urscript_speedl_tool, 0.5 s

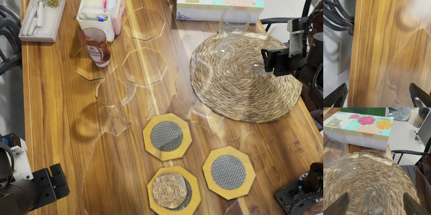R 332 598 439, -15 52 84, 98 0 18, 82. L -260 564 64, -13 94 30, 93 1 38, 93. Camera 714, 0 92 40, 100 0 0

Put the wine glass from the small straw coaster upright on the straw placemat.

speedl(in_tool([-0.006, 0.000, 0.000, 0.00, -0.02, 0.00]), a=5) # right
rq_move(47) # right
speedl(in_tool([0.000, 0.000, 0.000, 0.00, 0.00, 0.00]), a=5) # left
rq_move(1) # left
